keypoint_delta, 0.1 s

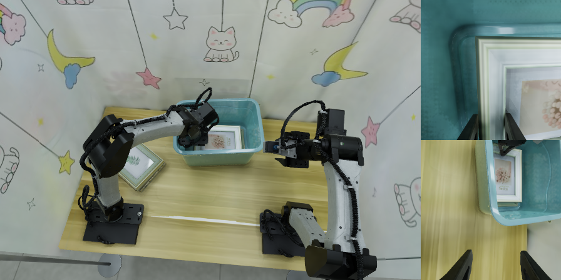R 216 712 333, -48 79 38, 6 -40 92, 52. L -50 889 453, 7 97 24, 100 -8 1, 27. Camera 955, 0 89 46, 100 -1 0

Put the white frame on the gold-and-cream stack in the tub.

R500500500500498504500502496 L502518502482500501537498500
